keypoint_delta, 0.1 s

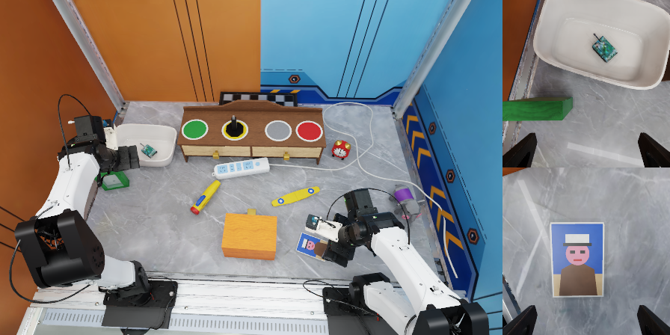R 215 850 277, -29 94 15, 38 -3 92, 90. L -412 745 500, -11 86 49, 98 2 18, 94. Camera 905, -1 84 54, 100 2 0

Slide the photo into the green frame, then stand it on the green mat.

R499502498495495486497505495 L470505479513500495503506498
